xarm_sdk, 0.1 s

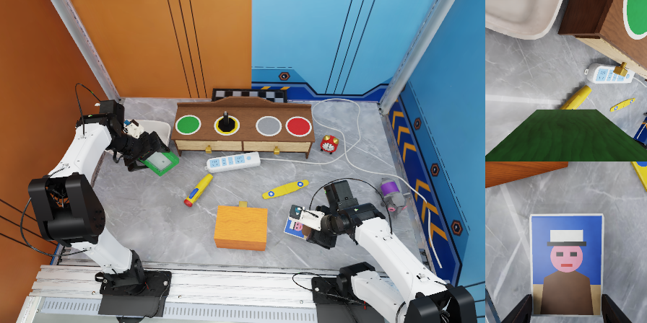R 163 -212 59, 18 31 -93, 95 -31 8, 63. L 351 279 153, 23 -42 -88, 35 -80 48, 85. Camera -134 -26 905, 54 4 -84, 4 -100 -2
right.set_servo_cartesian([162.5, -212.3, 59.3, 175.1, -20.6, 73.8])
right.set_gripper_position(569)
left.set_servo_cartesian([351.3, 279.3, 153.0, 151.3, -2.1, 25.0])
left.set_gripper_position(768)

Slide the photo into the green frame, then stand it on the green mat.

right.set_servo_cartesian([192.0, -203.9, 93.0, 166.0, -16.9, 74.8])
right.set_gripper_position(193)
left.set_servo_cartesian([345.0, 235.4, 155.7, 145.5, 9.0, 26.3])
left.set_gripper_position(390)
